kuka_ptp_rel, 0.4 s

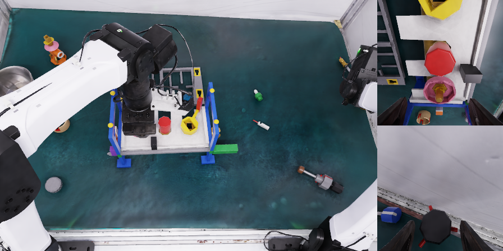R joints -17 111 63 4 44 31, 410 -554 91, 30 -81 -50, -94 -34 -1, 61. L joints -36 109 96 -77 0 52, 293 96 137, 2 -1 -100, -100 -4 -2, 75. Camera -14 21 724, 44 -5 -90, -2 -100 5

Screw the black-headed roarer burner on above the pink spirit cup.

R: PTP_REL {A1 1.38, A2 -2.06, A3 -0.78, A4 -2.23, A5 0.92, A6 1.45}
R: GRIP(61.0)
L: GRIP(76.1)
